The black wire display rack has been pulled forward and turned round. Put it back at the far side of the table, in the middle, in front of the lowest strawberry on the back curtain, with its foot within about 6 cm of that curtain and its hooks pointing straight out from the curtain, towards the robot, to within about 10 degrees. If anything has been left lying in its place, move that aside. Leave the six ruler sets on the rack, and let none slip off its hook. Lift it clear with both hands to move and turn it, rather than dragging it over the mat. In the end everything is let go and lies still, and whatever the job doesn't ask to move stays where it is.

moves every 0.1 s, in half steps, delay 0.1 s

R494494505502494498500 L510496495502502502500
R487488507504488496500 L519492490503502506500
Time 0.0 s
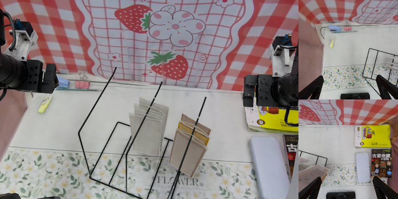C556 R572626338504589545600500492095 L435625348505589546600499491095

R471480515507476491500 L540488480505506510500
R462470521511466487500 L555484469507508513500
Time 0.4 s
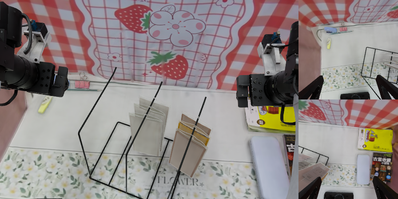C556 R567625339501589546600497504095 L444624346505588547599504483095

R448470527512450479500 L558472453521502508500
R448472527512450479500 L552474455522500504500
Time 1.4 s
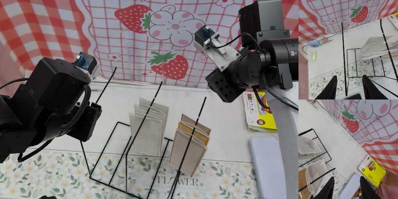C556 R541618345484584552571473565048 L474619323523574563590508458046

R437472520518450480500 L544492470521508486500
R437472518519450482500 L546490472521510488500
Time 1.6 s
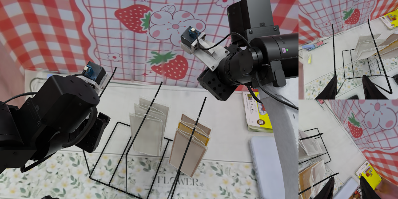C556 R535616346481583552561468573048 L479619319529571564588507452046

R437472516519450482500 L546490474521510488500
R435472516521450482500 L546488476521510488500
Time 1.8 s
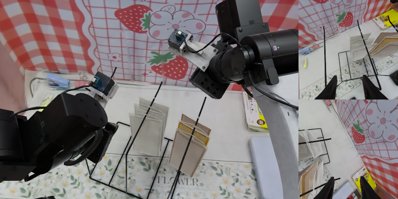C556 R532615347478582552552465578048 L482619317533569564585508448046

R433474514521450482500 L546488476523510488500
R431474512523450482500 L544488474523510488500
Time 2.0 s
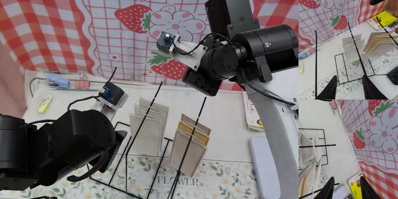C556 R526614347475581552540460582048 L487620313539566565582508443046

R433472510524450482500 L544490474523512490500
R432472508524450482500 L544490472521510490500
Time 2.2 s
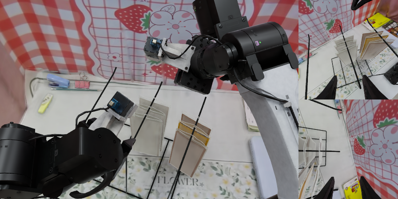C556 R519613348470580552524454585048 L493620309545561565577510437046

R432474506524450482500 L544494472519510490500
R432476506524452482500 L546498470519510492500
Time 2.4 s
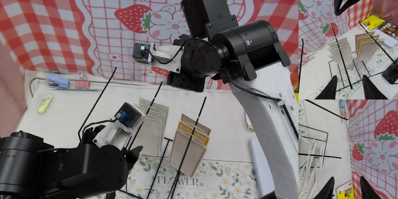C556 R515612347467579551514450586048 L496620306549559565574511434046

R434480502524452482500 L541508468517510492500
R434482500524452482500 L539510466515512493500
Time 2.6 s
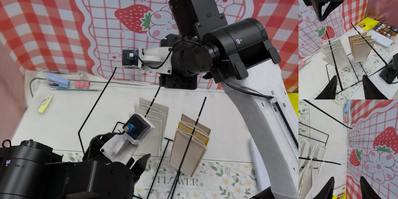C556 R509611347464578551500446584048 L500621303553556564571513430046

R436486498524452482500 L531512469509510491500
R434488498524452480500 L527512469507510489500
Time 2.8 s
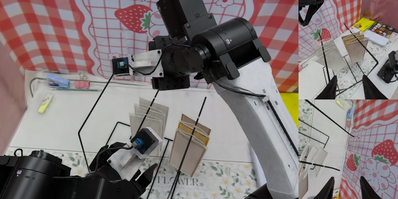C556 R504611346461578549487442581048 L503623299556554562567515427046

R435496496524452480500 L521516470501512490500
R435498494524452480500 L517522470495512490500
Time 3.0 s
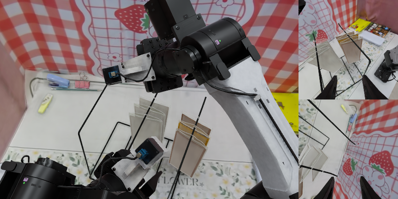C556 R497611345458578547471439574048 L506626295560553560563515424046

R441506491522452478500 L512524475491512489500
R441512491520452478500 L512530473487512489500
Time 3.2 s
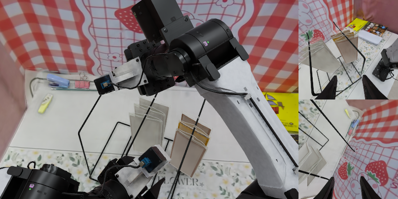C556 R494612344457578546462438569048 L506628294562553558562513423046

R441520491518452476500 L512536475483512491500
R443524487518450476500 L512538477481510494500
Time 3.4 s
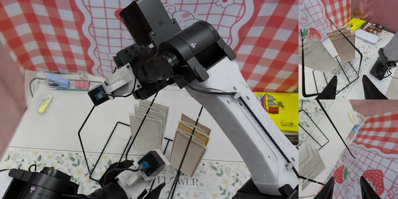C556 R489614343456579543450439561048 L507631293564554555560510421046

R444532485518450474500 L512536481484510495500
R452534484516452477500 L513534485484510495500
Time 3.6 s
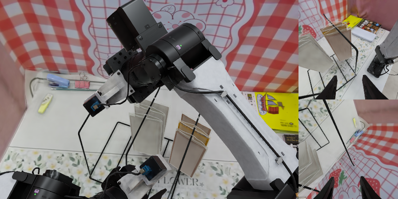C556 R485616341455580540439440552048 L508635291565556551557507418046

R467530489510466481500 L509522491488506495500
R474536496507474483500 L514516497492504497500
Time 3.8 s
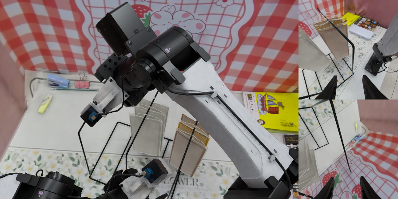C556 R481618339455581537431442543048 L509638290566558548556504417046

R476538502505480488500 L516512501496504496500
R476540502505484490500 L516516505
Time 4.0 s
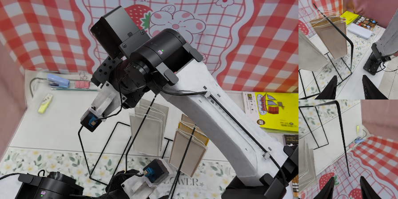C556 R479621339455582536426444537048 L509639289567558546555502417046

R478534502503486492500 L514518505498504500500
R480526506503490494500 L514514503
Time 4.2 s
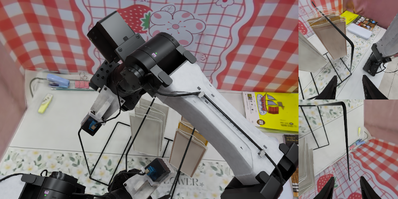C556 R478624338456583534423446534048 L511641290567559545555501417046

R483522508504494496500 L512510503
R487522507 L510508501500502502500
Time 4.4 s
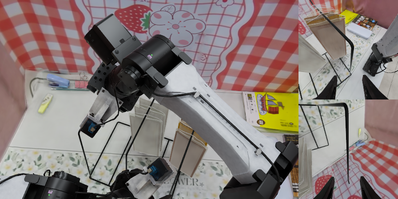C556 R477625339456583534422446532048 L511642290568559544555500416046

R490518505 L506506501
R492510505 L504504502
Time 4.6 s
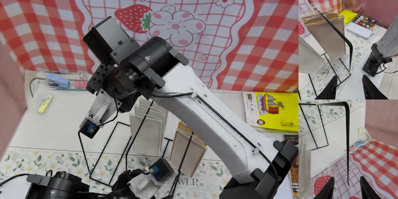C556 R476626339456583534422446532048 L512643290567559544554500416046

R498500502500498500500 L500492502502500498500
R502492500500500502500 L498484502502500496500
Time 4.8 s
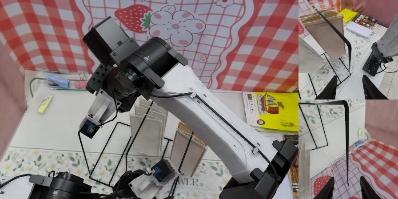C556 R476626339456583535422446531048 L512643290567560544554501416046

R502492500 L498484504
R500494498 L498484502
R500494498 L498484502
R500492498 L498484504
R500494498 L498484504
R500494498 L498484502
R500492498 L498484502
R500494498 L498484504
R500492498 L498484504
R500494498 L500484502
R500492498 L498484502
R500494498 L498484504
R500492498 L498484504
R498506504496498502500 L503488506505500492500
R495518510494496503500 L507490507509498487500
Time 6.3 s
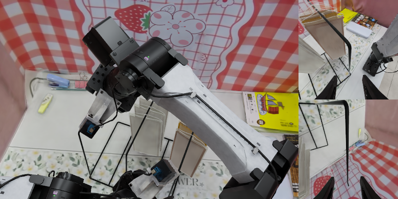C556 R476626339456583534422446531048 L512643290567560544554501416046

R489528513490492505500 L515496513514496479500
R485538515486490505500 L520500518520492474500
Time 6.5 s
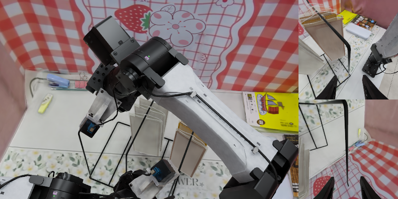C556 R476626340455583534422445531048 L513643290569558544554500416046

R479540512487488507500 L524496522521490470500
R477536508487488509500 L526486522521490466500
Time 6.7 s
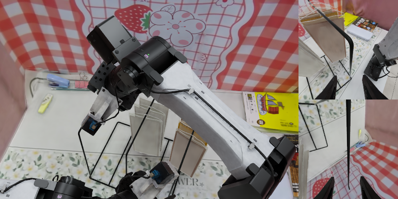C556 R476629341454583531422446532048 L514646291570554547555501417046

R476530504489488509500 L528482526521490468500
R476524504491490509500 L527482528520490472500
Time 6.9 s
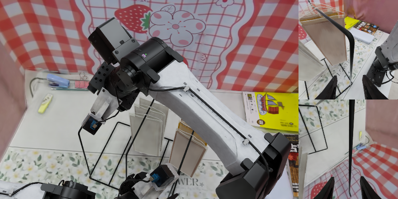C556 R474632342453583528423445532048 L516648293572548551557502418046

R480522504491490507500 L524480526516490477500
R482522502490492505500 L522484520514492481500
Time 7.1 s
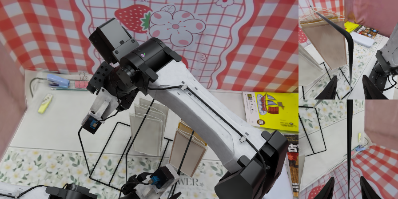C556 R473633343450583526423444531048 L518648294574540553558502418046

R488520501492494505500 L514484519513492485500
R490516499494494505500 L507486515509494487500
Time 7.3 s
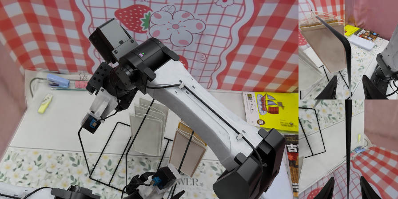C556 R472634343449583524423444531048 L519648294575538554558502419046

R494512499494496503460 L503484514507494489460
R496506498496496502460 L501488514505494493460
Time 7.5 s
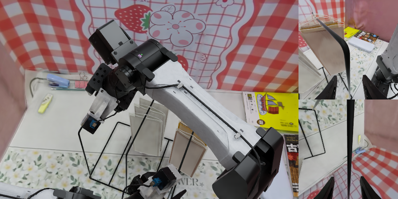C556 R472635343449583523423444531038 L520648294576535555558502419036

R496504498496498502473 L499492512506494495474
R496504498496498502493 L499494510504496498495
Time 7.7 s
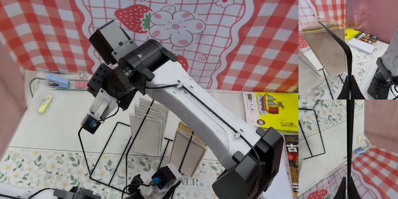C556 R471635343449583523423444531005 L520647295576534556559501419004

R498506498 L499494508
R498506498 L499494508
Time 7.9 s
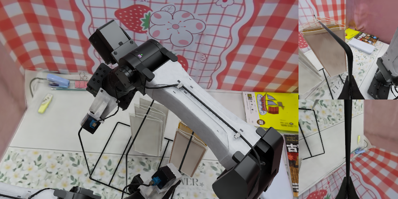C556 R471635343448582523423443531003 L520647295576533556559501419003

R498506498 L499494508
R500494496 L499484508
R500480496 L499476508
R500468496 L499460508504496496497
R500454496 L501444506503496494497
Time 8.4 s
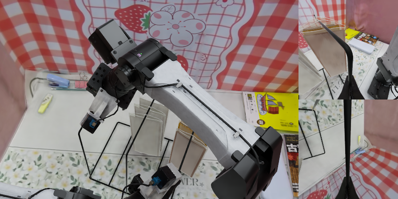C556 R471635343449584522423445531003 L520647295576534556559501419003

R502442496 L500434504503498494497
R502432498503500506498 L502424502503498492497
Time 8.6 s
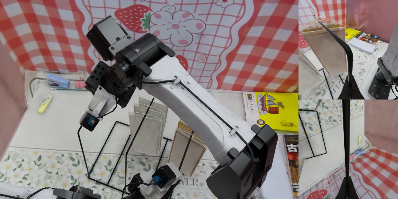C556 R471633343450584521422446531003 L520647295575535556559503420003

R502438498503500508498 L502426502503498490497
R500446498503500508498 L502432502501498490497
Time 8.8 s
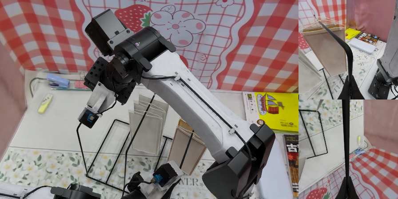C556 R471629343450584520422446531003 L520643295575535557559504420003

R498460498503500508498 L502444504501498488497
R498468498503500508498 L502452504501498488497
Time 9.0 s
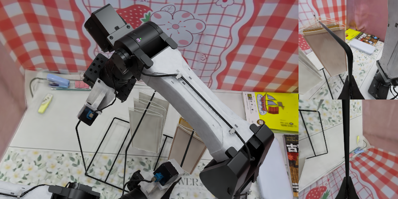C556 R471628343450584520422446531003 L520642295574536557559504420003

R498472496505500508498 L502460500501498486497
R498472496505500508498 L504462498501500486497
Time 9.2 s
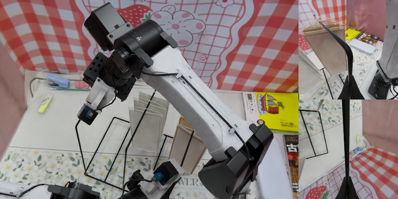C556 R471627343450584520422446531003 L520642295574536557559504420003

R498472496505500508498 L504462500501500486497
R498472496505500508498 L502462502501498486497
R498472496505500508498 L502462502501498486497
R498472496505500508498 L502462502501498486497
R498472496505500508498 L502462502501498486497
R498472496505500508498 L502462502501498486497
R498474496505500508498 L502462502499498486497
R498476496505500506498 L502464502499498486497
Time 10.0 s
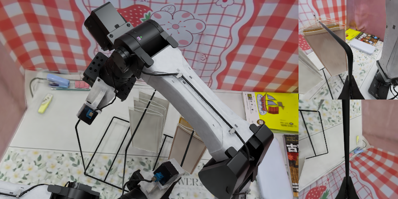C556 R471627343450584520422446531003 L520642295574536557559505420003

R498480496505502506498 L504464502499498486497
R498480496505502506498 L504464502499498486497
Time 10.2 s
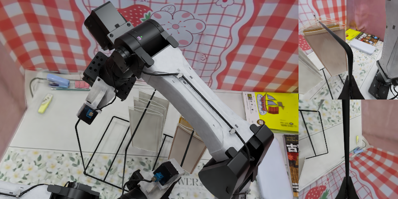C556 R471627343450584521422445531003 L520642295574536557559505420003

R500482498503502506498 L504464502499498486497
R500482500503502506498 L504464502499498486497
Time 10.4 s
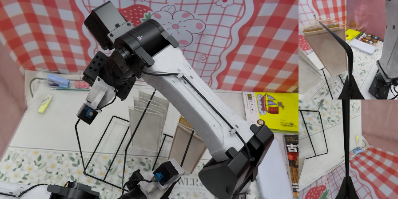C556 R471626343449584521422445531003 L520642296574535557559505419003

R500482500503502506498 L504464502499498486497
R500482498503502506498 L504464500499498486497
R498482496503502506498 L504464500499498486497
R498482496503502506498 L504466502499498486497
R498482498503502506498 L504466502499498486497
R500482498503502506498 L504466502499498486497
R500482498503502506498 L504466502499498486497
R500482498503502506498 L504466502499498486497
R506484501503504506498 L506466501499500486497
R512484503502506504498 L510466503499500486497
R521486510502510504498 L514472501497504486497
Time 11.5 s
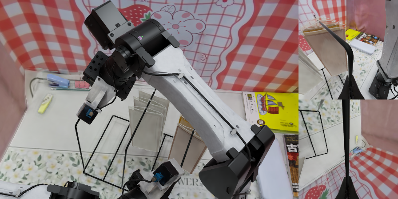C556 R472626343449583521423445531003 L520641295574535557559506419003

R530494519502514502498 L518478498497506488497
R543500528502518502498 L524486500495510490497
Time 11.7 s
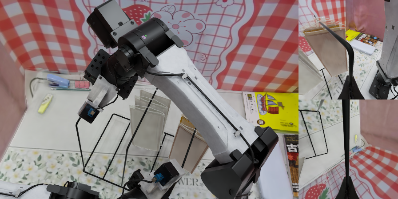C556 R473624343448583522423444531003 L520641295575535556558506419003

R553504533502522500498 L526492500495514492497
R566504544502528500498 L528494504495516492497
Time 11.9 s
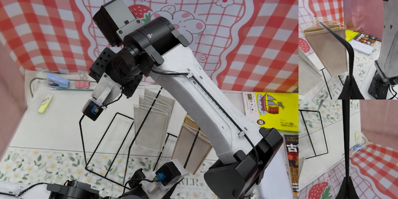C556 R476624345449583524425444535003 L521641295577535553555506416003

R575506550502532498498 L531494507495516492497
R583508555502536498498 L529496508495518492497
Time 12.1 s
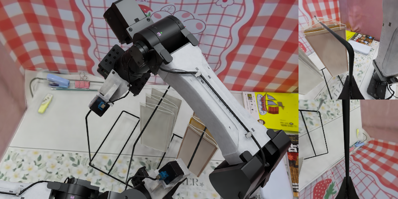C556 R481624347450582527427443539003 L523640295580535549550506414003

R589510558502538496498 L527498510495518492497
R572510548504534496498 L521500508495514492497
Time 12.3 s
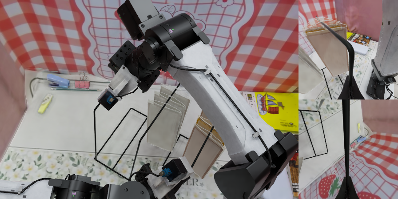C556 R487624351452582530431443545003 L525640295582535544545505411003

R575510550503536494498 L515498511495514492497
R581512551503538492498 L511498513495514490497
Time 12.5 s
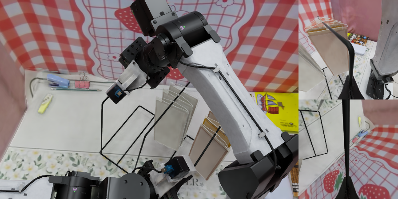C556 R493624354454582533435443550003 L526640296585536539540505408003

R575510550503536492498 L509496513495512490497
R583512551501542492498 L503494514495514490497
